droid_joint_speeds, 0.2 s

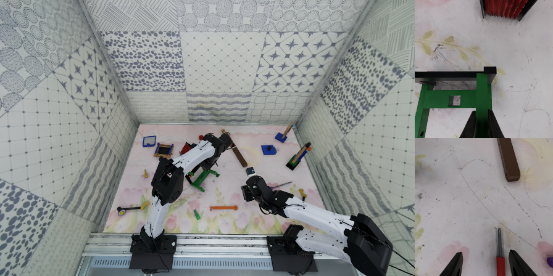R joints 44 66 30 -16 18 22, 244 -137 85, 63 18 -76, 28 -96 0, 51. L joints -40 122 108 -75 -20 -95, 355 79 112, 20 23 -95, 80 -60 2, 12. Camera -95 65 906, 62 1 -78, 1 -100 0

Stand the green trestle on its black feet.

[-0.42, 0.98, 0.87, 0.20, -0.34, -0.41, 0.41, 0.86, -0.09, -0.10, 0.13, 1.08, 0.21, 1.00]
